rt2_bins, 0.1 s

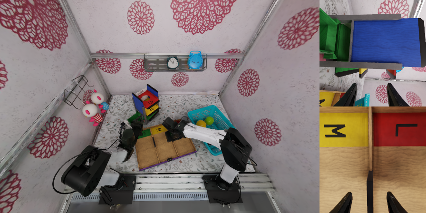R 270 -28 54, 26 9 -96, 28 -96 -1, 55. L 352 187 162, 97 -25 -7, 6 -3 100, 50. Camera -61 61 800, 64 0 -77, -1 -100 0

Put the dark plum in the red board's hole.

0 128 127 139 129 128 129 98 128 120 122 129 128 128 117
